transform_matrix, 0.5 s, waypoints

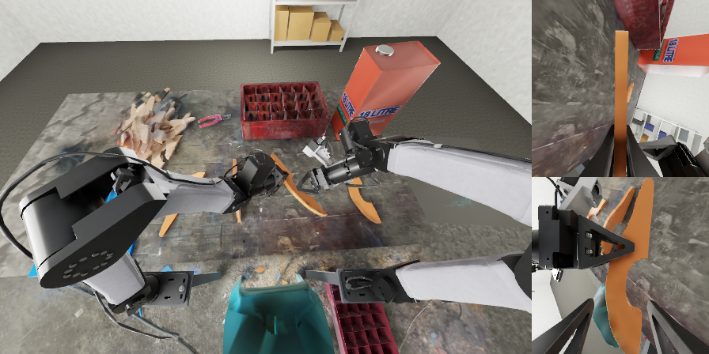R 277 -129 200, 2 65 -76, 49 -66 -56, 69. L 329 -67 162, 50 -66 -56, 34 -45 83, 12. Camera 50 9 683, 46 -2 -89, -1 -100 2
right matrix: 0.869 0.494 0.023 0.277 0.360 -0.665 0.655 -0.129 0.339 -0.561 -0.756 0.200; gripper: 0.069
left matrix: 0.795 0.338 0.503 0.329 0.606 -0.449 -0.657 -0.067 0.004 0.827 -0.562 0.162; gripper: 0.012

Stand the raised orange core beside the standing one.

right matrix: 0.906 0.422 0.024 0.279 0.353 -0.787 0.506 -0.198 0.232 -0.450 -0.862 0.180; gripper: 0.082
left matrix: 0.862 0.341 0.376 0.344 0.502 -0.676 -0.539 -0.037 0.070 0.653 -0.754 0.139; gripper: 0.000
